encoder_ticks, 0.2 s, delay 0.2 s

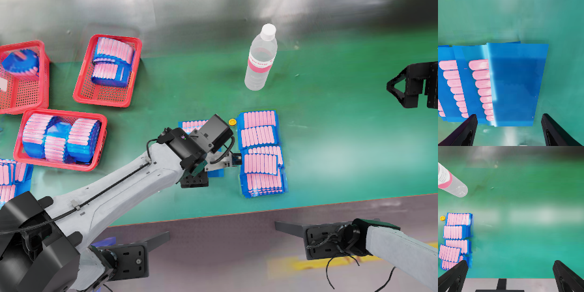R joints -13 77 97 -82 -6 -12, 283 -361 305, 47 0 -88, 0 -100 0, 95. L joints -50 105 69 -49 -5 42, 229 62 37, 12 1 -99, -99 4 -12, 73. Camera 101 12 700, 25 -2 -97, -10 -100 0
1897,2929,3155,1115,1979,1912,95,1477,3245,2828,1485,1987,2525,73

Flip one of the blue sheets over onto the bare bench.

1897,2929,3155,1115,1979,1912,95,1476,3274,2797,1540,1997,2541,72
